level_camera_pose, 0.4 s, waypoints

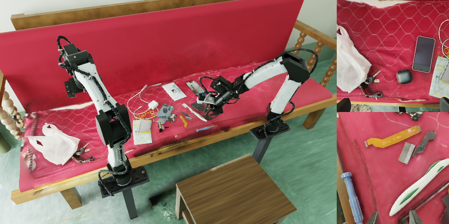R 205 860 885, -57 82 1, -1 -2 100, 33. L -345 604 751, -21 87 45, 92 2 39, 94. Camera 925, 0 69 72, 100 0 0
R551715471443582501499498600033 L414651438479587545592502539094

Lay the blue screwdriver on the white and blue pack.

R554714462441580488479500598033
